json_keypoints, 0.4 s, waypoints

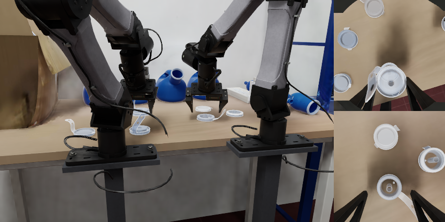R 282 -117 41, 40 -14 -90, -30 -95 1, 92. L 192 119 73, 40 -13 -91, -29 -96 1, 62. Camera -577 173 276, 95 -17 -26, -17 -98 0
{"right": {"points": [233.2, -100.2, 149.4, 298.3, -63.1, 40.2, 264.9, -170.0, 41.4]}, "left": {"points": [144.8, 134.9, 181.6, 180.6, 79.6, 73.2, 204.4, 158.3, 72.0]}}

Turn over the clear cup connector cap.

{"left": {"points": [133.9, 140.3, 169.6, 173.7, 94.0, 60.5, 191.2, 161.5, 60.6]}}
